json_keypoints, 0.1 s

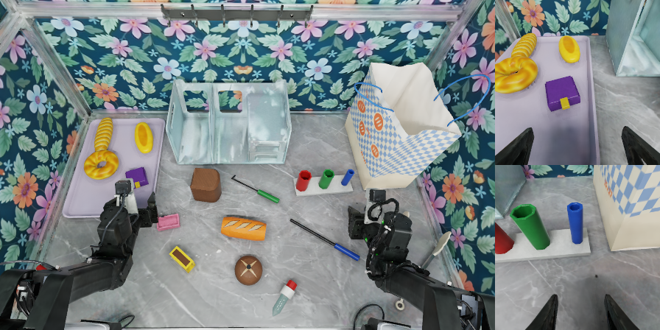R 334 -334 59, 85 3 -52, 2 -100 -4, 48. L 363 299 84, 92 8 -38, 7 -100 -5, 85. Camera -5 -2 853, 53 -1 -85, 0 -100 1
{"right": {"points": [231.5, -338.1, 120.9, 333.5, -300.2, 60.0, 334.6, -367.9, 57.4]}, "left": {"points": [252.5, 288.8, 129.5, 366.7, 246.6, 81.5, 359.5, 350.7, 86.4]}}

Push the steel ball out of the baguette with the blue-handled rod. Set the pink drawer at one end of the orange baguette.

{"right": {"points": [200.3, -355.3, 124.5, 281.0, -290.5, 56.9, 303.5, -345.8, 57.1]}, "left": {"points": [244.2, 263.2, 141.9, 348.2, 227.3, 71.1, 333.5, 330.4, 73.9]}}
